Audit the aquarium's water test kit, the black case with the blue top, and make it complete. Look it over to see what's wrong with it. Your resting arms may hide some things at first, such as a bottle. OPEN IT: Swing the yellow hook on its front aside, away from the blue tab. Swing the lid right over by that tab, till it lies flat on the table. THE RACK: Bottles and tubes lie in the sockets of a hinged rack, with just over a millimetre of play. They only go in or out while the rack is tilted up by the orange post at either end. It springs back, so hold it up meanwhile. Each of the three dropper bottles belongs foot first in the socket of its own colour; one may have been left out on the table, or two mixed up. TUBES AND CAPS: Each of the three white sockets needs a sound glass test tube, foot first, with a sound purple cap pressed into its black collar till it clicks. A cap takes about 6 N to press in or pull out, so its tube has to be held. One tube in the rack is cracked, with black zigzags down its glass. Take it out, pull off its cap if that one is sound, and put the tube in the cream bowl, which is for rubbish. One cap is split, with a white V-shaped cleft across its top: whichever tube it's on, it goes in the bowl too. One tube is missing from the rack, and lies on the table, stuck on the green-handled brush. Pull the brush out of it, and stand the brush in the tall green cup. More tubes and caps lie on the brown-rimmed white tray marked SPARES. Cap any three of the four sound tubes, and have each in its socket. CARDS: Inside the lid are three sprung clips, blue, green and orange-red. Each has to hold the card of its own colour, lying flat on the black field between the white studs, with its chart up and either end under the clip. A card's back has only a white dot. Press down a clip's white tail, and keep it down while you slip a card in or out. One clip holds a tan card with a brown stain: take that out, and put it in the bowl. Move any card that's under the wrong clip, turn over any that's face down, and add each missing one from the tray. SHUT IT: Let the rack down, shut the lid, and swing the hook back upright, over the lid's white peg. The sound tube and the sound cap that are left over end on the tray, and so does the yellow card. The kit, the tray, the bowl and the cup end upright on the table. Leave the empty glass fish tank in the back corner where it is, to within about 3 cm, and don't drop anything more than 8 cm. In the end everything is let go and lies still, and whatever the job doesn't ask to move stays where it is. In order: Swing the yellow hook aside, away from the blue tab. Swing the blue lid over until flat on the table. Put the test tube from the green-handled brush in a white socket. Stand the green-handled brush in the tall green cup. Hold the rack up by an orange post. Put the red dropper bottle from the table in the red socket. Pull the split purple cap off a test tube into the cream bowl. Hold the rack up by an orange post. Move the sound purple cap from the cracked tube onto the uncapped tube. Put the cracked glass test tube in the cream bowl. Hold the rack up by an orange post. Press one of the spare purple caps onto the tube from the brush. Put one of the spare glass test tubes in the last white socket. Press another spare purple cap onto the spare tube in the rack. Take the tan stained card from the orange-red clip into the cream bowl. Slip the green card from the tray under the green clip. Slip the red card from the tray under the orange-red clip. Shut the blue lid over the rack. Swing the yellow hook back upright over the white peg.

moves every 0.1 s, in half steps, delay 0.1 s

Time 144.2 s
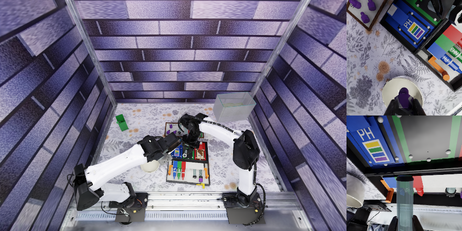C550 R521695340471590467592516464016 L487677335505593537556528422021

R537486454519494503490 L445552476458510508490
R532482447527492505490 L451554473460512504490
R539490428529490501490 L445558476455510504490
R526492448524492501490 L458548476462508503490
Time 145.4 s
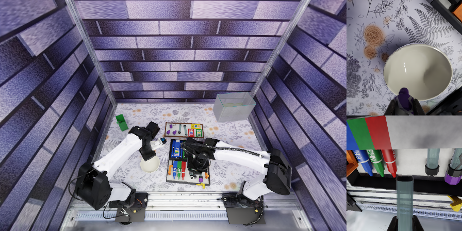C550 R526697313476595481596521481016 L467691337497600506553507415021

R487522500513506502490 L504520475482502495490
R492520512510506503490 L504520475484500496490
R498520517508506502490 L503518477486500497490
R502522519506506501490 L500512482490500497490
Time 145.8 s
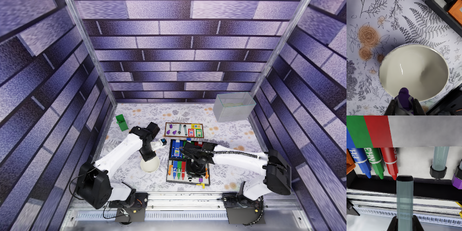C550 R524699312474595484596523481016 L467692336498600503552503415021

R504524518505504498490 L500506491494500499490
R505524521505504498490 L500502496
R505524521505504498490
R507522517505502498490
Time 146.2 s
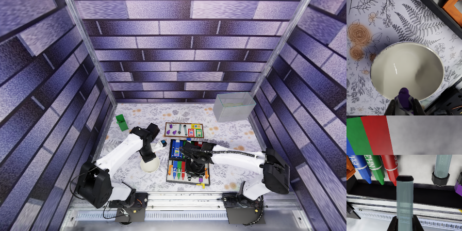C550 R523702314474595484595523480016 L467693334499600499552499415021

R505516512
R506512510
R505510507
R505510507
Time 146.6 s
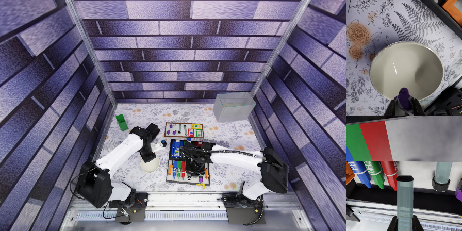C550 R523703314474595484595523480016 L467693334499600499552499415021

R508510506
R506508505
R504504506
R502500505
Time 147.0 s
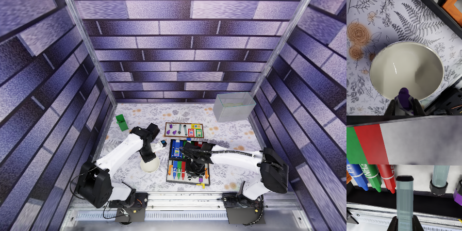C550 R524704315475596486595522480016 L467693334499600499552499415021

hold
hold
hold
hold
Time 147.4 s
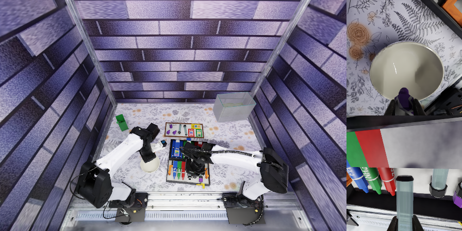C550 R524704315475596487595522480016 L467693334499600499552499415021

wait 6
L502508501
L502518501
L502538501
L503556499
L504566500
L509568505
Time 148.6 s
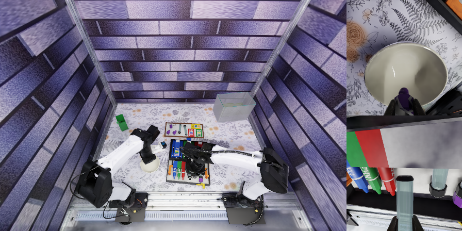C550 R524704315475596487595522480016 L467698333499600498552499415021

L512566508
L513566509505498496490
L512546508506498496490
L511528510506498496490
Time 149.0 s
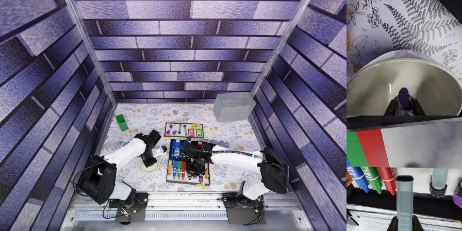C550 R524704315474596487595523480016 L467709332498600497552498415021

L509512509506498496514
L506508505504498497514
L502508501501498498511
L501508498
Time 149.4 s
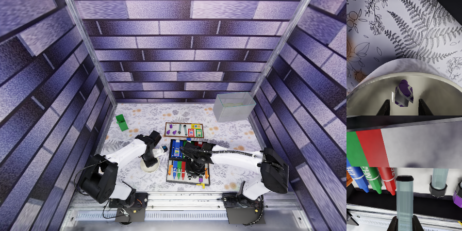C550 R524704315474596487595523480016 L468709334499600499552500415034

L501508498
L501506498
hold
hold
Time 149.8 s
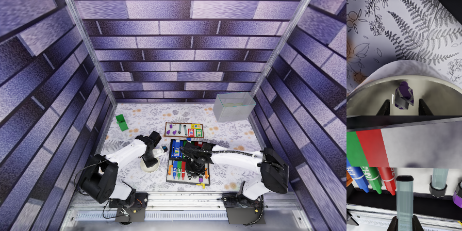C550 R524704315474596487595523480016 L468710334500600500553500415034

L499480497
L499460497
L501424498
L504394502
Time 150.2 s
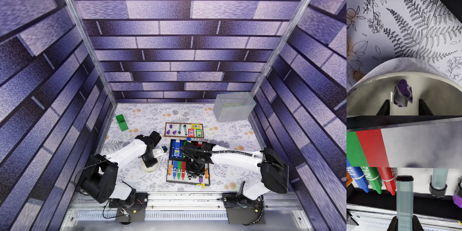C550 R524704315474596487595523480016 L468707334499600498553499415034

L515396492510498489500
L523414473514494482500
L534452455516490472500
L546476454520486465500
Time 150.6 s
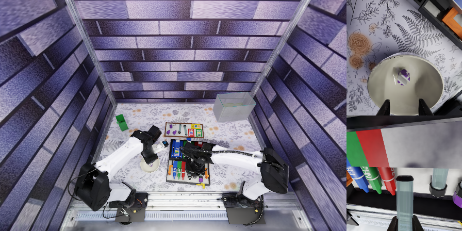C550 R524704315474596487595523480016 L472694333506600508554503416034

L553498458523482460496
L559506467526480457500
L565506482531478453500
L571506489534476450500
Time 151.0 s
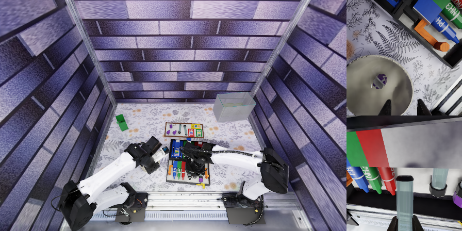C550 R524704315474596487595523480016 L478697323522596518558502418031

L568508494536476451500
L563504503534474455500
L554496512530474459500
L548490520525474464500
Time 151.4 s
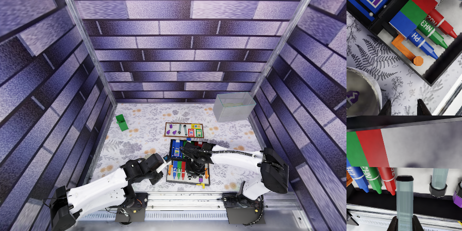C550 R524704315474596487595523480016 L486702317537588531562501421031

L540486523524478467500
L535486520521480472500
L529484517520484474500
L528484516519486476500
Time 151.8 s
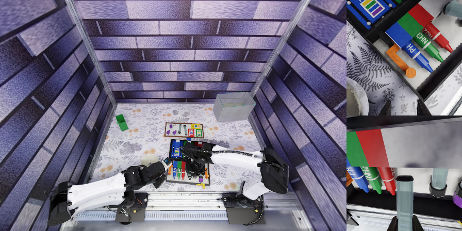C550 R524704315474596487595523480016 L490704317542582538566501425031

L525484517518486478500
L526484515517488480500
L524482515515488480500
L519480516514490482500
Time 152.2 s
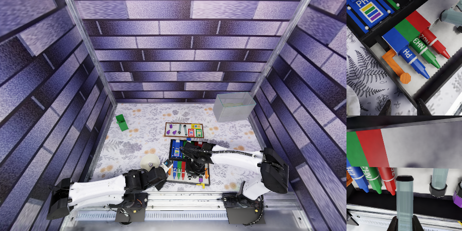C550 R524704315474596487595523480016 L492705316546577544568500427031

L513478518510492485500
L511478517508494488500
L511480514507494490500
L512480513507496490500
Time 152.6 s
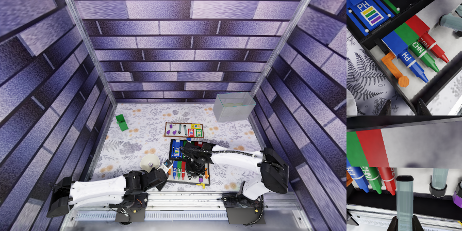C550 R524704315474596487595523480016 L493705317547575545570499428031

L508482511506496492500
L504486509505498494500
L503492504
L502496501
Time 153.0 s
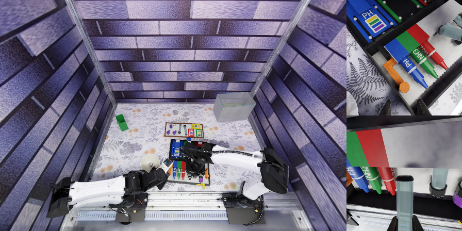C550 R524704315474596487595523480016 L494703318550572548571499429031

hold
hold
hold
L510514507
L519526516499504502500
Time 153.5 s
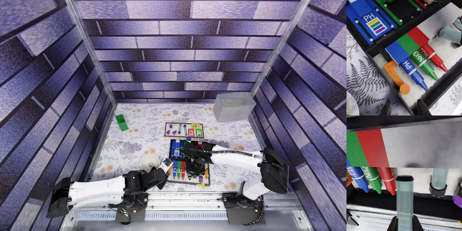C550 R524704315474596487595523480016 L494703318550571549571499430031

L528534521
L530540520
L529520510500506496500
L525502504501506494500
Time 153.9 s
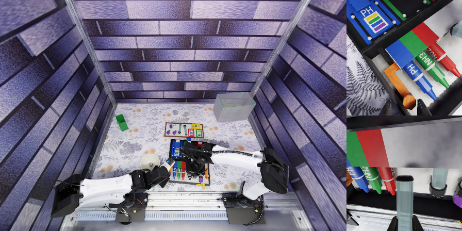C550 R524704315474596487595523480016 L496709322546574549572502430031

L520490501500506491500
L513494497500506496500
L508498497499504497492
L506500496498504499492
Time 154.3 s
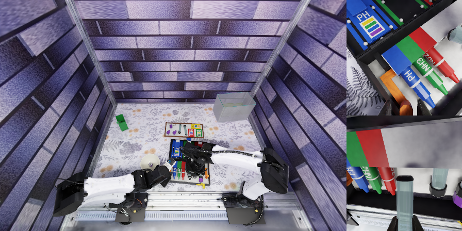C550 R524704315474596487595523480016 L498709322548572549571500430029

L505502496498504499484
L502502496498504499485
L501502498498502499488
L501502498498500499492
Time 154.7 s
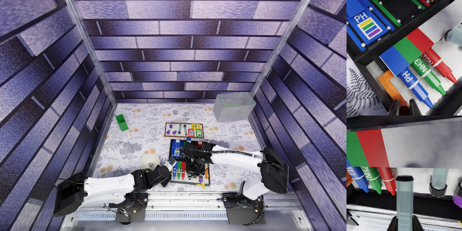C550 R524704315474596487595523480016 L498709322549572548570500429014

L501502498500500500494
L500502500500500500494
hold
hold
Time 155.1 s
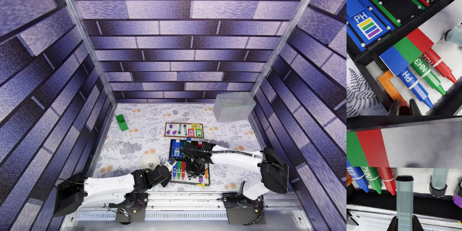C550 R524704315474596487595523480016 L498709322549572548570500429014

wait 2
L499496502490500502490
L500490504481500502490
L501482507464500504490
L502474510454500506490
L503470511448500505490
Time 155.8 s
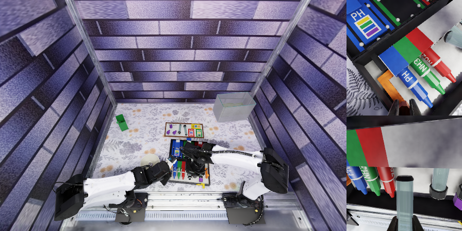C550 R524704315474596487595523480016 L499707323549579538569491429014

L501470512446500504490
L497474510445500506490
L497476510445500506490
L498482504461500505490
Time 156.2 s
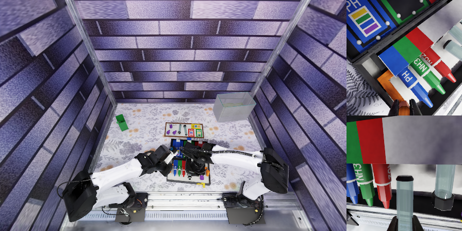C550 R524704315474596487595523480016 L499703327547587514570474434014

L497490496476498503490
L496494491490498502490
L495496493492498503490
L495496493492498503490
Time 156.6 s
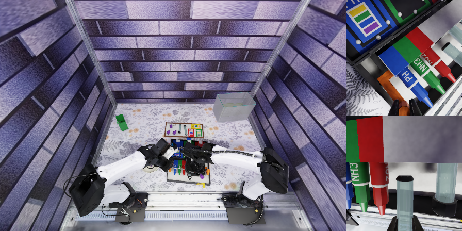C550 R524704315474596487595523480016 L499703328546588509570470435014

L495496493492498503490
L495496493494498504490
L496496491495498502490
L495496493
L496498494
